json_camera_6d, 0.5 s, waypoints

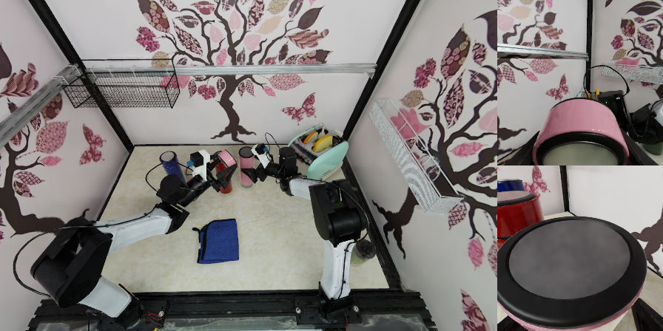R 4 -9 857, -84 -23 49, 51 -66 55, 91. L -70 -13 661, 74 -63 22, 64 58 -50, 63. Camera 798, 0 -64 -77
{"right": {"position": [0.004, -0.009, 0.857], "rotation": [-0.196, -0.716, -0.670, 0.509, -0.659, 0.554], "gripper": 0.091}, "left": {"position": [-0.070, -0.013, 0.661], "rotation": [-0.187, -0.513, -0.838, 0.641, 0.583, -0.500], "gripper": 0.063}}

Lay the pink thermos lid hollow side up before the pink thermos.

{"right": {"position": [0.049, -0.002, 0.784], "rotation": [-0.068, -0.856, -0.512, 0.504, -0.472, 0.723], "gripper": 0.091}, "left": {"position": [-0.068, -0.011, 0.664], "rotation": [-0.193, -0.506, -0.841, 0.654, 0.572, -0.494], "gripper": 0.022}}
